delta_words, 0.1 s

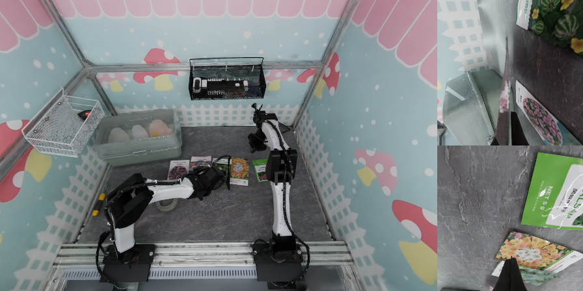R 190 808 603, -17 98 0, 25 5 -97, 0. L -92 790 476, -20 50 84, 2 86 -51, 4. Camera 889, 0 78 62, 100 0 0

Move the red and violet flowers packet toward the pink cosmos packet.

R up 33 away 4 tipaway 5 ccw 1 tipleft 1 L left 8 down 20 near 2 tipnear 2 tipleft 2 close 4
